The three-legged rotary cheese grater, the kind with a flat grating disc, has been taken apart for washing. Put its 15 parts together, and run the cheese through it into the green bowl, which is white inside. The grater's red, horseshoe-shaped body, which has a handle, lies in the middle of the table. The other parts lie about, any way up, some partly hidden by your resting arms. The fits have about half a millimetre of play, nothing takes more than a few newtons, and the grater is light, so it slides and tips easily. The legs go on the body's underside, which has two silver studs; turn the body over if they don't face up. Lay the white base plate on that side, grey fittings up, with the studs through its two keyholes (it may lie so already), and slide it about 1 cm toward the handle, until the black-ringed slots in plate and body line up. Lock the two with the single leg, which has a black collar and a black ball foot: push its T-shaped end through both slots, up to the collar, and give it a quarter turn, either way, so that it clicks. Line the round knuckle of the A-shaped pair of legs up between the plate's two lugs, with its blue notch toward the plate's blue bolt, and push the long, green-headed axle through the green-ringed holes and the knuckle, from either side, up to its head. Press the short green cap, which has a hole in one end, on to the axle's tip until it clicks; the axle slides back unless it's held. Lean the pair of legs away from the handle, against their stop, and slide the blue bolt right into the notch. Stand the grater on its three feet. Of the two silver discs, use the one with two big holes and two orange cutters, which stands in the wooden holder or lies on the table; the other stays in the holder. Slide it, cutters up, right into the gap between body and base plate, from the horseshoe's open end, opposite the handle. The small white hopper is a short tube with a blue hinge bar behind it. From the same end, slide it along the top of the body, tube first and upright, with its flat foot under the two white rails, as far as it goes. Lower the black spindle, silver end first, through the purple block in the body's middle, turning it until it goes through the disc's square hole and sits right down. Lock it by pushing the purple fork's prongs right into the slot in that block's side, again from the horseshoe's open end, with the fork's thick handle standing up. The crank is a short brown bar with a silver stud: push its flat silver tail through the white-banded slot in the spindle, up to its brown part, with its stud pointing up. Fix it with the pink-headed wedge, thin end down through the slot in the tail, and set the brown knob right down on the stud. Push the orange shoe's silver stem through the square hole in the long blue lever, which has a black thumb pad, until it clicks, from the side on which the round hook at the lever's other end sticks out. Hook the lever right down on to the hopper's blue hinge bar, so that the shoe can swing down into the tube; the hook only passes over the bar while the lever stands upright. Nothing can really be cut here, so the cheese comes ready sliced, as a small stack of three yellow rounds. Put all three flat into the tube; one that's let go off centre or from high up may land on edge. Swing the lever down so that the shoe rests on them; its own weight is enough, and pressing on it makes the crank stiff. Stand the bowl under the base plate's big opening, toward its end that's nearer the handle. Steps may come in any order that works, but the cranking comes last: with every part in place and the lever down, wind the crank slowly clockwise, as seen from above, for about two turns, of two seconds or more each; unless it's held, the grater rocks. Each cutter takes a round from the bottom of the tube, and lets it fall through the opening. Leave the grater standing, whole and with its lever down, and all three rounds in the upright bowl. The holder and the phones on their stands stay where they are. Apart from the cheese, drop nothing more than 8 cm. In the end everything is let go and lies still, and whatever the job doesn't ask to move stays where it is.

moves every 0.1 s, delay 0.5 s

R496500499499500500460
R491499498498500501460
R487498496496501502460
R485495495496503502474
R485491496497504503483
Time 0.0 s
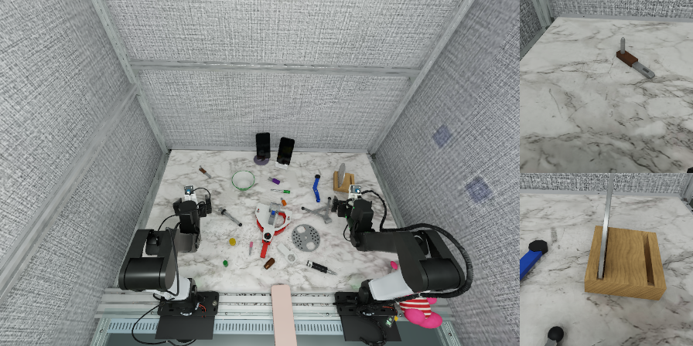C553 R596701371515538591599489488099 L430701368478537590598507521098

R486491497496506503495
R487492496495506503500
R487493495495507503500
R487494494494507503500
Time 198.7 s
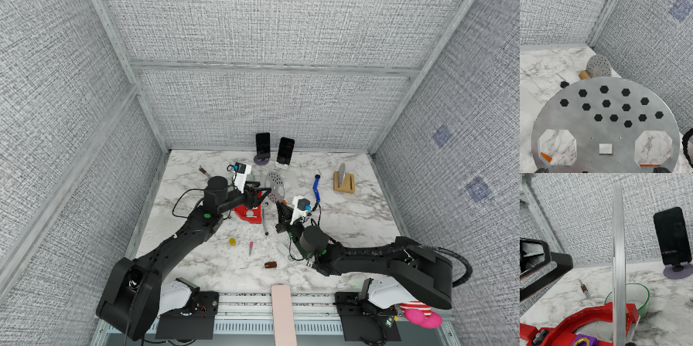C553 R516669345454500589583535544004 L504657354582518554555453431059

hold
hold
hold
hold
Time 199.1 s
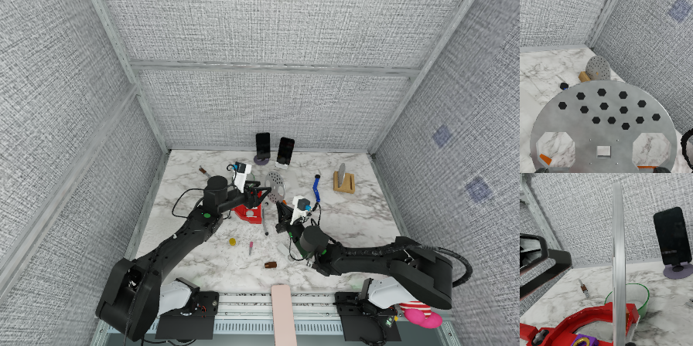C553 R516669345454500589583535544004 L504657354582518554555453431059

R501501503502498496497
R503502506504496492497
R504503510507493487497
R504505511509491484497
R504507510511489482497
R503508508512488481497
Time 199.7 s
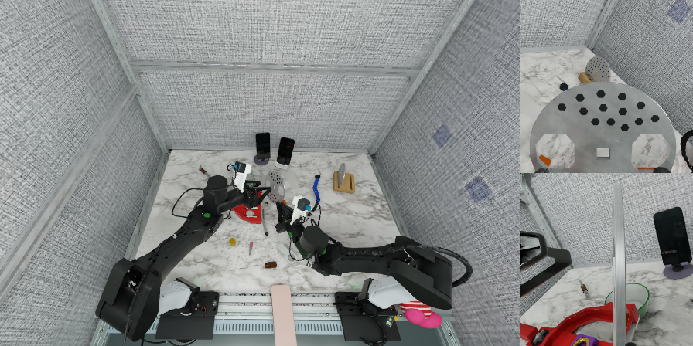C553 R516669345454500589583534544004 L504656354582517554555453431059

R501508506512487481497
R501506504513487482497
R501505503514487483497
R501505503514487484497
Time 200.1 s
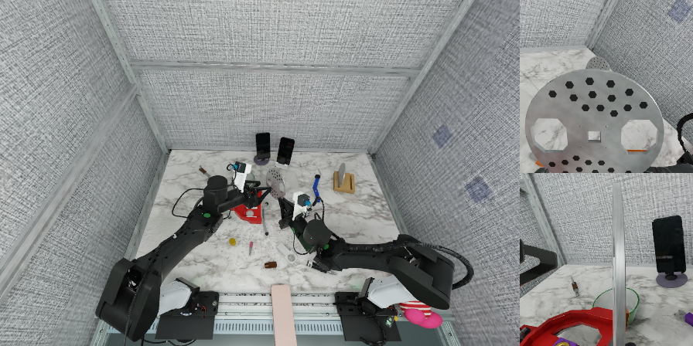C553 R519670351449500586585519550004 L504656354582517554555453431059

R502505502514487485497
R503504501514487486497
R504503500514488487497
R505503500514488488497
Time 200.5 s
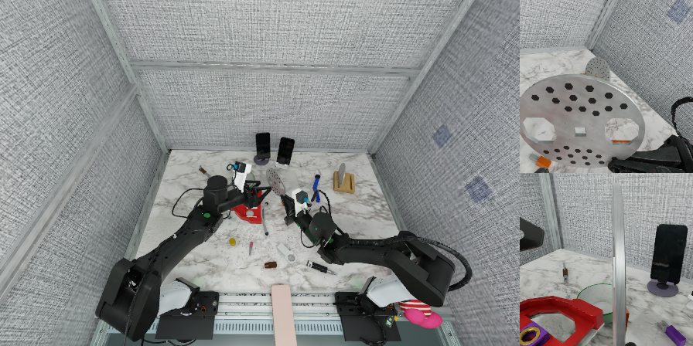C553 R521673355441501581581498559004 L505656354582517554555453431059

R505503499515488488497
R506503499515488488497
R505504498515488488497
R505504498516488488497
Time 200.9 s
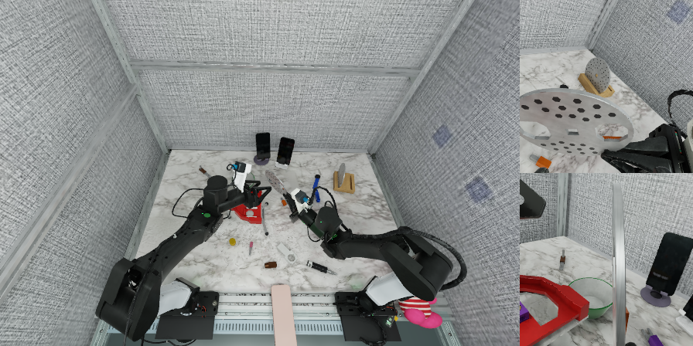C553 R524675358434502575573479565004 L505656355582517554555453431059

R504505498516488488497
R503504498517488488497
R503502498518488488497
R502501499519487489497
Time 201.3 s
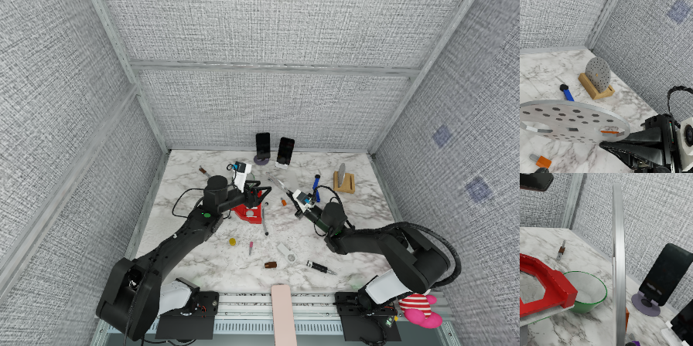C553 R527676360427502569563462568004 L505656355582517554555453431059

R502500500520487489497
R502500500521487489497
R502501498522487488497
R503503498523486488497
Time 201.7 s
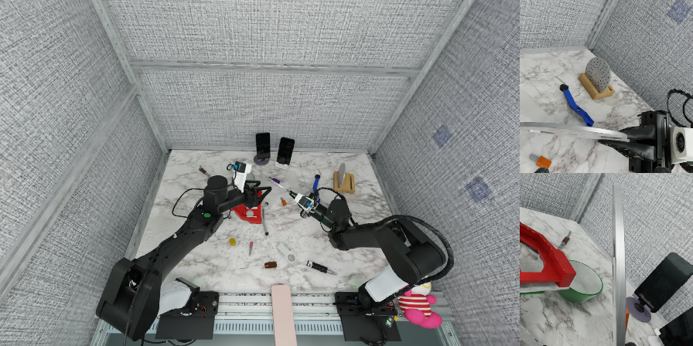C553 R530680361421503562550445567004 L505656355582517554555453431059

R504505497523486488497
R505507496523486488497
R505508494524486489497
R505509493524485489497
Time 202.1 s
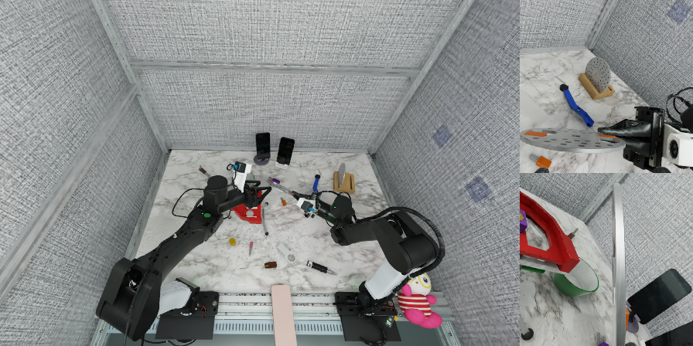C553 R532681363415502553536429560004 L505656355582517554555453431059

R503510492524485490497
R502511491523486490497
R501511490522487491497
R502512490519488492497
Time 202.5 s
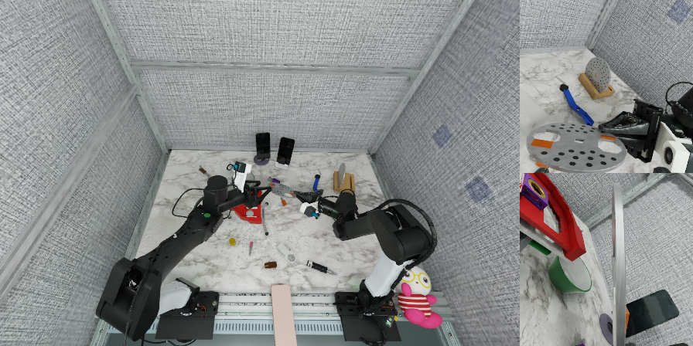C553 R535683363410501543521414546004 L505656355582517554555453431059

R502512491517490494497
R502513492514491495497
R501514492512492495497
R500514493510493496497
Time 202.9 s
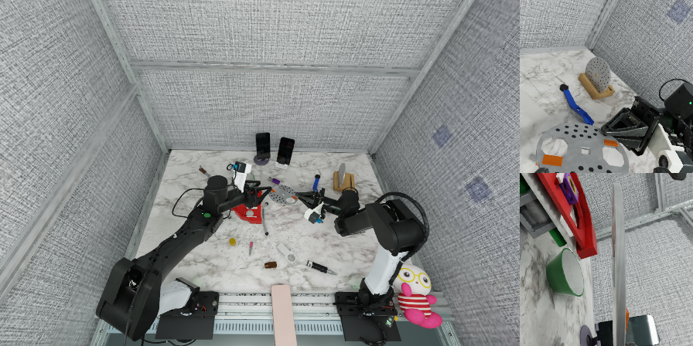C553 R536684362405500531508403525004 L505656355582517554555453431059

R497514495506495497497
R494516496502496498497
R493516497
R492515498497498499497
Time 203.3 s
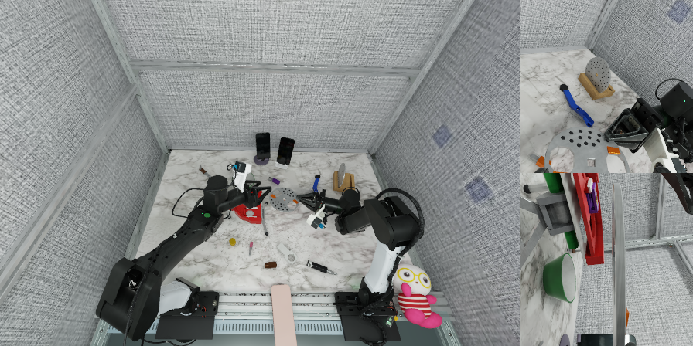C553 R537686360402499522502400506004 L505656355582517554555453431059

R491515498496499500497
R490515499496499500497
R490516499495500500497
R491515500495501500497
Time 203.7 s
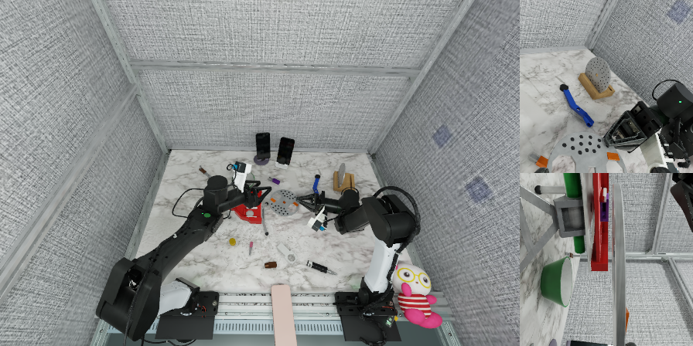C553 R537688359402499518500400497004 L505656355582517554555453431059

R494512501495501500497
R496511502495502500497
R498510503495502500497
R498510502494502500497
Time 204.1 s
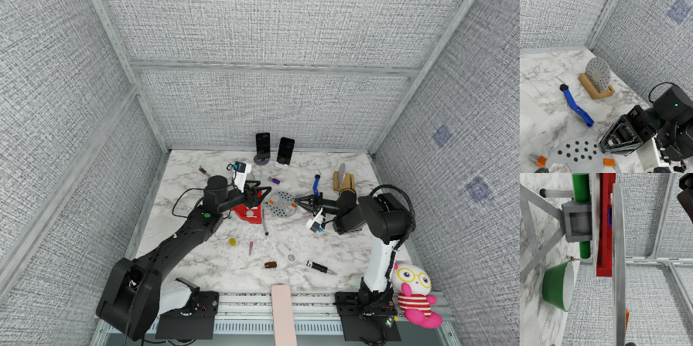C553 R535690359401499516500400496004 L505656355582517554555453431059

R498510502494502499497
R498510502494502499497
R498509501494502499497
R498508500495501500497
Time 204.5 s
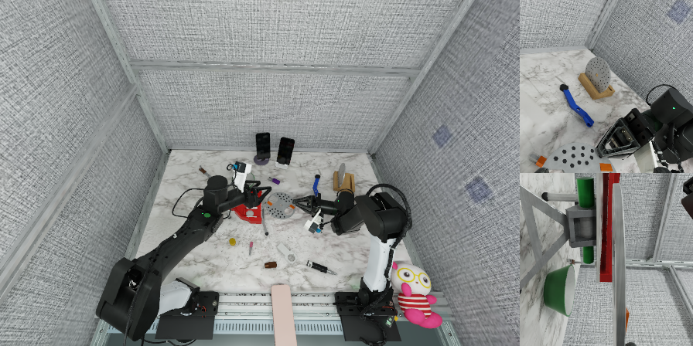C553 R534691358401499515500400495004 L505656355582517554555453431059

R499506500496501500497
R500504499497500500497
hold
hold
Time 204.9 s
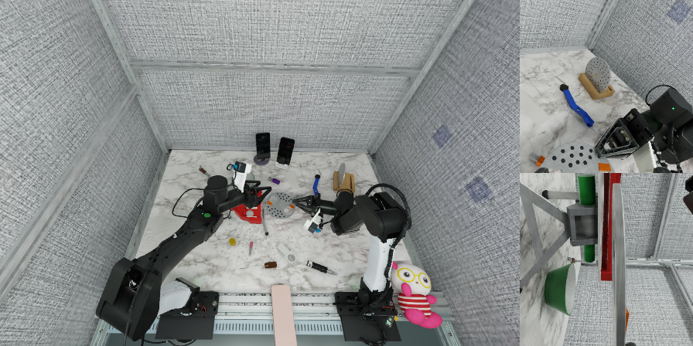C553 R533692359401499516500400496004 L505656355582517554555453431059

hold
hold
hold
hold
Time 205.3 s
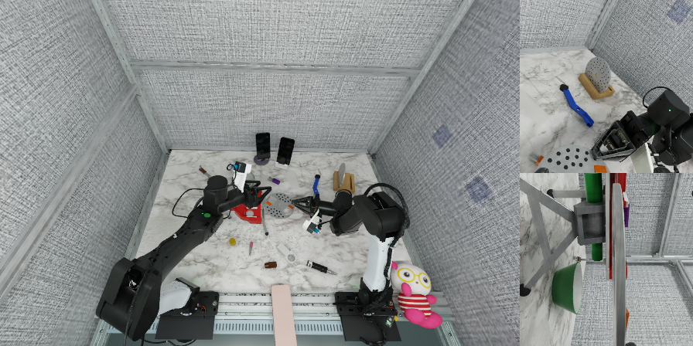C553 R533694359402500517499400499004 L505656355582517554555453431059

hold
R498499499
R497500499
R495500498500500500497
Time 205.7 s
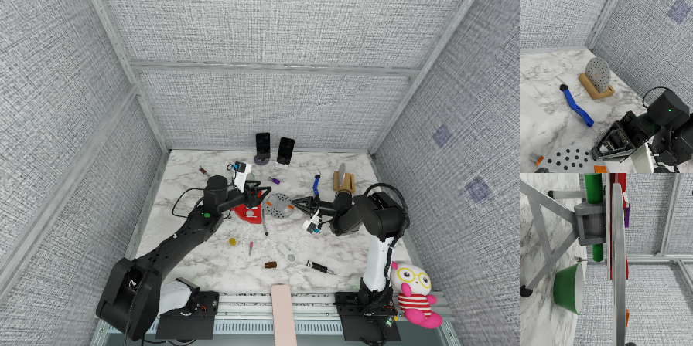C553 R533694359402501517500400500004 L505656355582517554555453431059

R494500498
R496500499
R498499501
R500499502
R500499502
R500499502
R500499502
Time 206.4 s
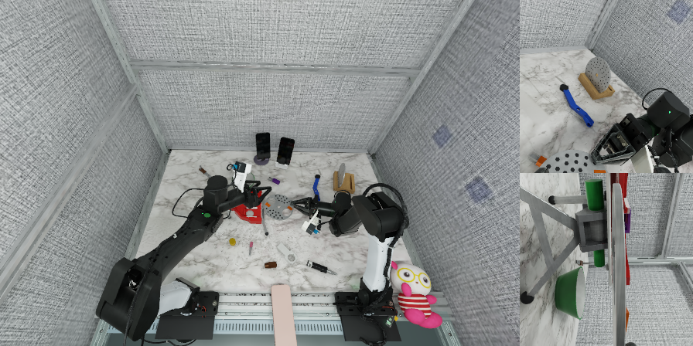C553 R532694358401501516499400501004 L505656355582517554555453431059

hold
hold
hold
hold
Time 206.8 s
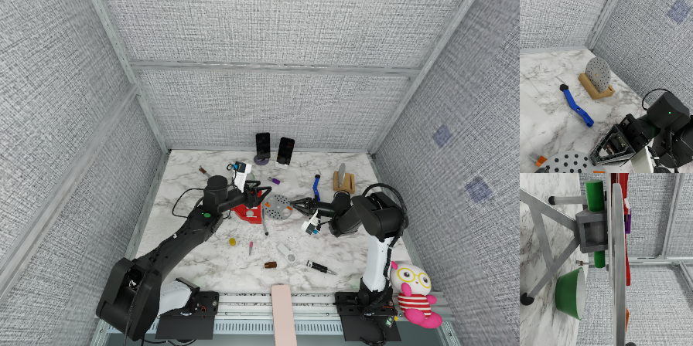C553 R532694358401501517499400501004 L505656355582517554555453431059

hold
R497499500
R495499500
R495499501
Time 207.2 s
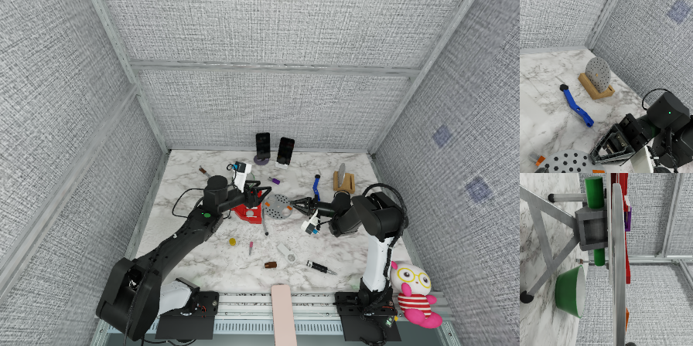C553 R532694358402501517499400501004 L505656355582517554555453431059

R498499501
R500499502
R500499502
R500499502
R500499502
R500499502
R500499502
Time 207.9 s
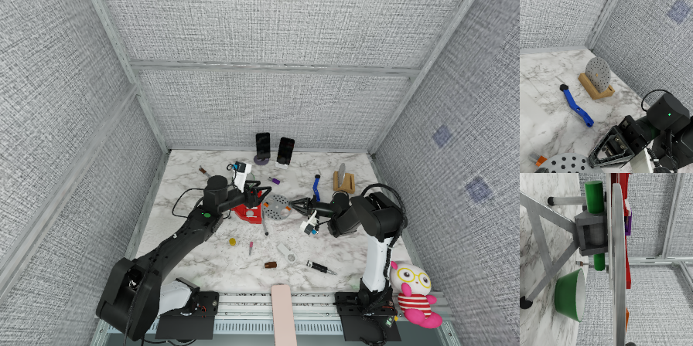C553 R530694358401501517499400501004 L505656355582517554555453431059

R500499502
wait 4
R500500500
R499500500
R497500500
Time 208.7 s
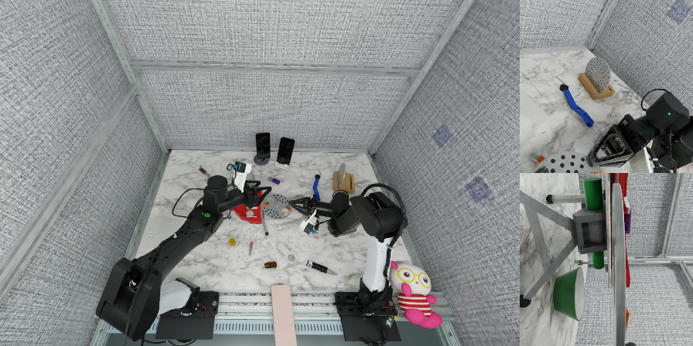C553 R530694359402501517499400501004 L505656355582517554555453431059

R496500500
R494500500
R493500500
R492500500
R491500500
R492501500
R495500501
R498501501
hold
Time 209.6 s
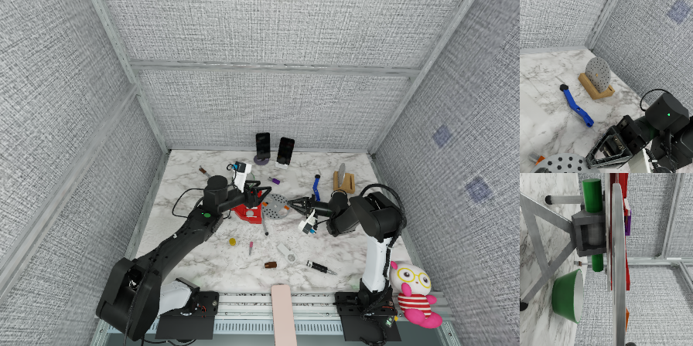C553 R528694358401501517499400501004 L505656355582517554555453431059

hold
hold
hold
R495501500501500501497
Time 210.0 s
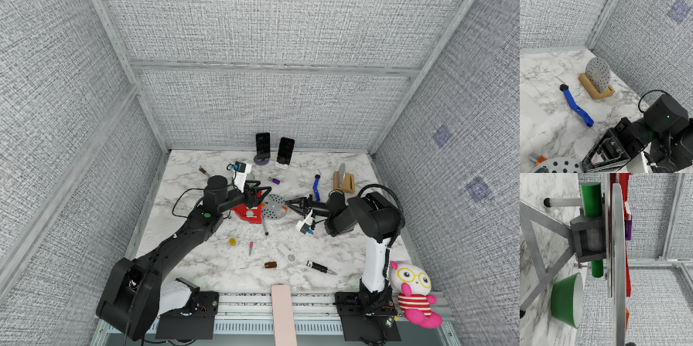C553 R526694358401501517499400501004 L505656355582517554555453431059

R491502500
R488502501
R488501501
R490501502
R491501502
R492502502
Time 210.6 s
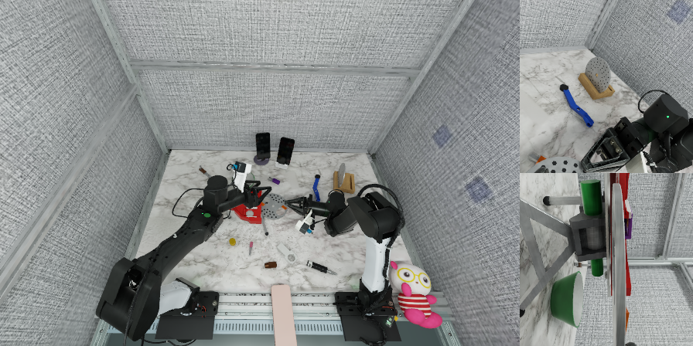C553 R525694358401501517500400500004 L505656355582517554555453431059

R495502501
R495502501
R494502501
R495502501
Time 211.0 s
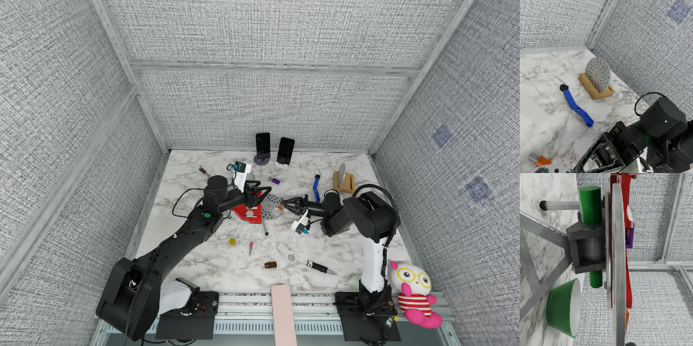C553 R521694358401500517500400499004 L505656355582517554555453431059

R497502501
R499502502
R500502502
R500502501
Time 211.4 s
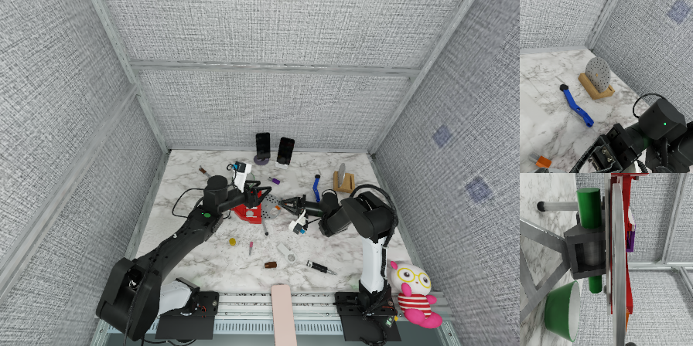C553 R519694358401500517500400500004 L505656355582517554555453431059

hold
hold
hold
R496500500
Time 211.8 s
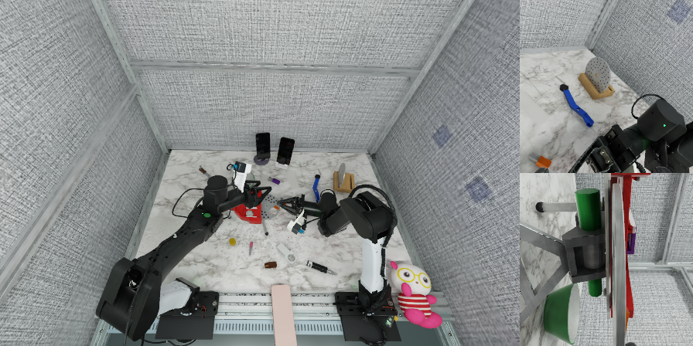C553 R518694359401500517500400499004 L505656355582517554555453431059

R491499500501500501497
R485499501
R481499501
R480499501
R481499502
R482500503
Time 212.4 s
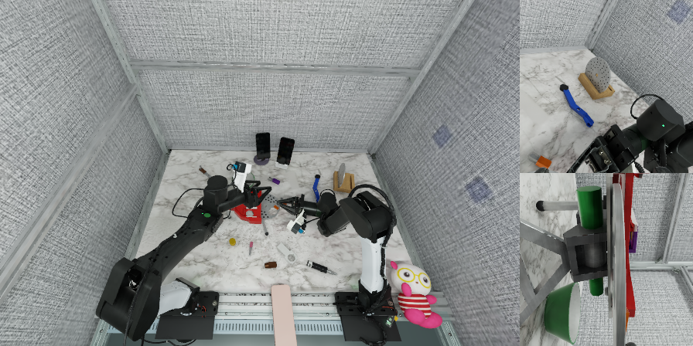C553 R518694359402500517500400500004 L505656355582517554555453431059

R484500503
R487500503
R492500503
R493500502
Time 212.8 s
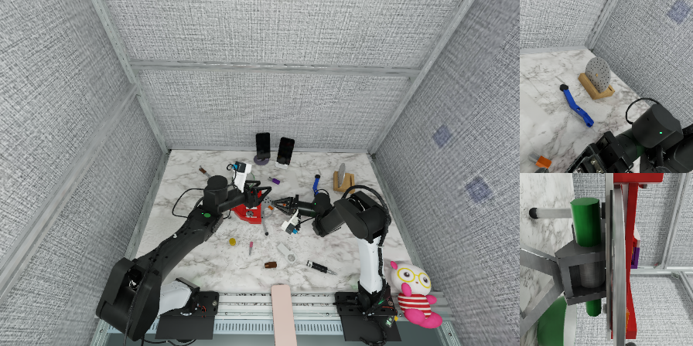C553 R511694358401499517501400499004 L505656355582517554555453431059

R493500502
R493499502
R493499502
R492499502
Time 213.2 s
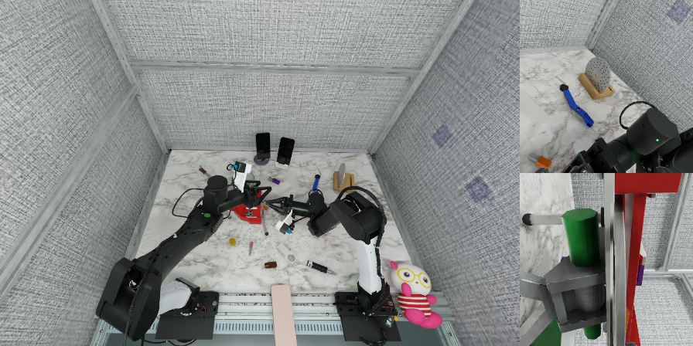C553 R506694358401499517501400499004 L505656355582517554555453431059

R493499502
R495500502
R499500502
hold
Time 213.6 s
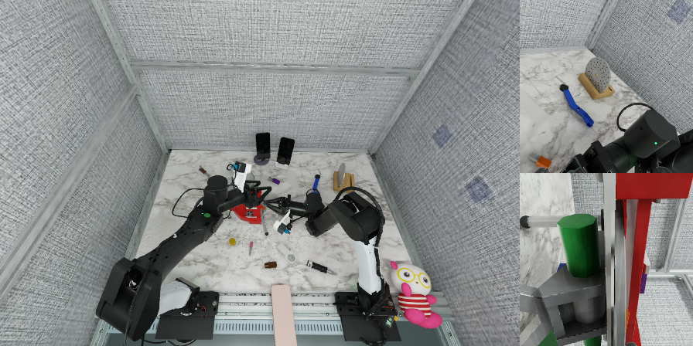C553 R504694358401499517501400499004 L505656355582517554555453431059

hold
hold
hold
hold
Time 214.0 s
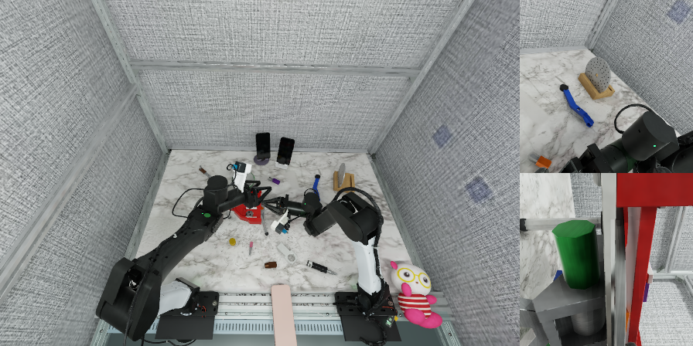C553 R503694358401499517501400500004 L505656355582517554555453431059

hold
R500500501500500500524 L502501495502505502508
R500500501500500500524 L505502491504510505508
R500500500499500500517 L509504485506516508500
R500502499 L511505482509521511500
R500502498 L512507479510524512500
R500502499 L512511476511526513500
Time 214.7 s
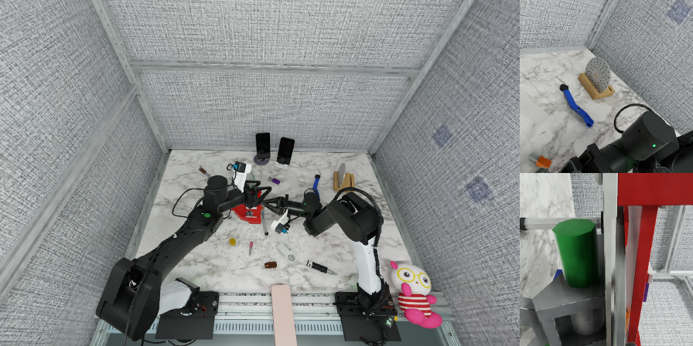C553 R503694359401499517501400499010 L505656354583517554555453431063

R506502498 L512516474510527513500
R511502498 L512519472510527513500
R516502495 L511520472510527513500
R521501494 L510520472509526512500
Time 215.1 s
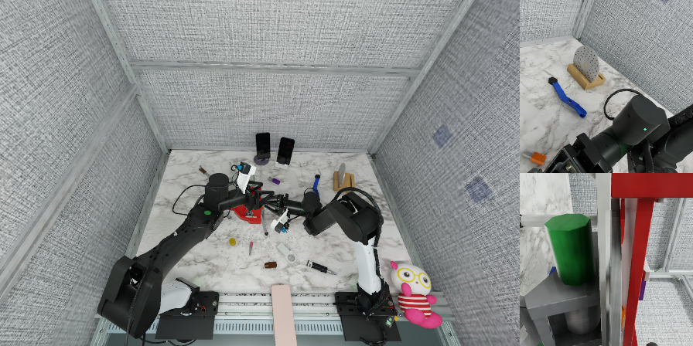C553 R503694359402499517501400498026 L508657351589521541546462420067

R528497492 L509519472508525511500
R532493489502498502500 L509520472507524511500
R538489495503500502500 L507519473506522510500
R541485501505502503500 L506518474506521509500
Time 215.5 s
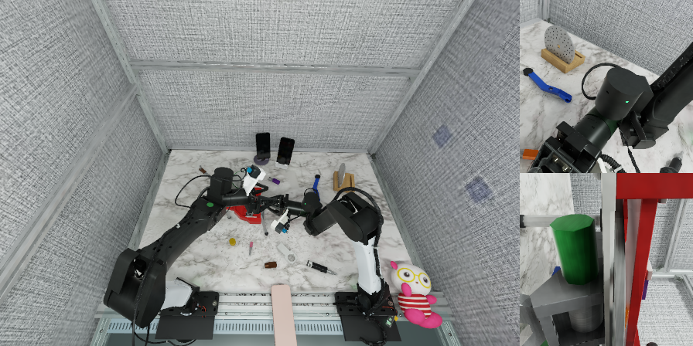C553 R504695359402500518500400500026 L511661346593530523531475408067

R531482503505502503500 L503515478503517507500
R529483507505503502500 L502513479502515506500
R529484511504505502500 L502512480502514505500
R534485516504507502500 L503511480502514505500
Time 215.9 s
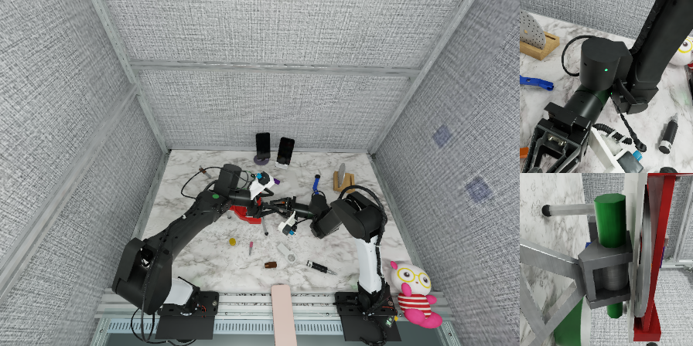C553 R514699359402503521498400504026 L515665342592539507514486402067

R539487518503509501500 L504512481502515505500
R539488516502509501500 L504513481501515506500
R537489515502509501500 L503513482501514506500
R538489513502509501500 L502514480501514506500
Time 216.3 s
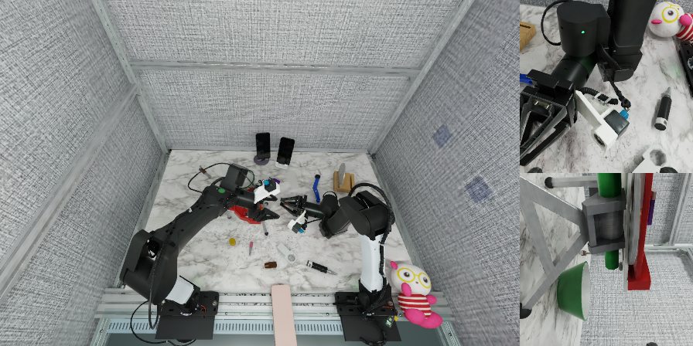C553 R524698363404501527500400502026 L516669338589546498502492400067

R539490512502509501500 L501514480501514507500
R539490512502509501500 L501515481502513507500
R540490511502509501500 L501516482502513508500
R541490510502509501500 L500518481502514508500
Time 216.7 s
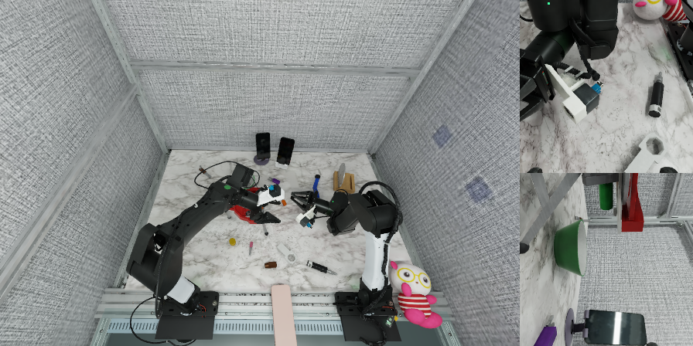C553 R537697372408500539500400501026 L519672335586551489490496401067

R540490509502509500500 L500517482502514509500
R526490504502505500500 L500521480502516510500
R511491499 L501524477503519512500
R501491496 L502529474504521513500
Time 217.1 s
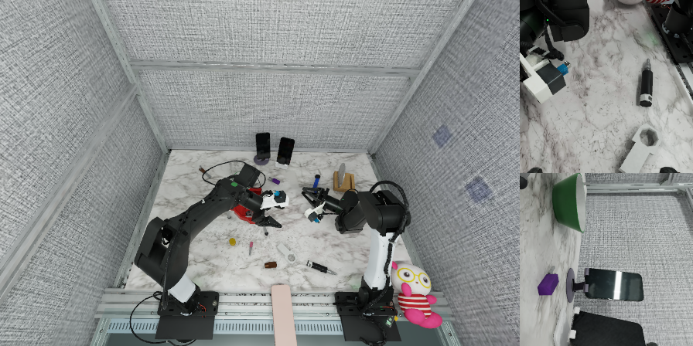C553 R550697378414500551500400501026 L521675332581555482478500402067

R499491496 L501532471505523515500
R499491496 L499534471505523515500
R499491496 L497531474505521514500
R499492496 L494527479503518512500
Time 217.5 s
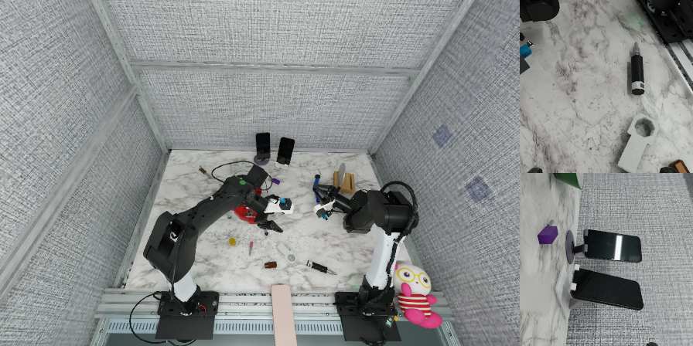C553 R560697381419500559500400500026 L523680329574562474464504407067

R500495497 L493522482502514511500
R501498498 L492518484501512510500
L492516484500510509500
L492514485498509508500
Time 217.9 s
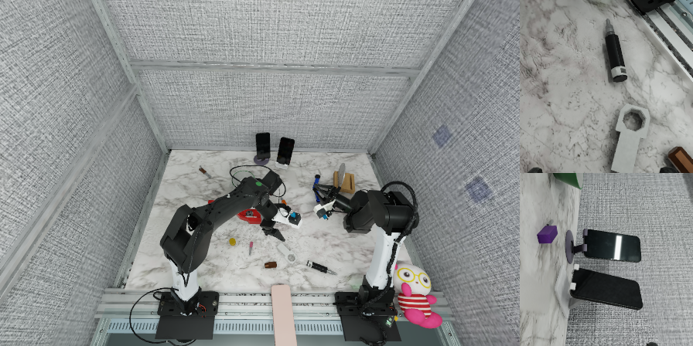C553 R560696381418500558500400499026 L527689323559573466445506417067

L492513486498507508500
L493513486497507508500
L493512485497507508500
L493512486497507507500
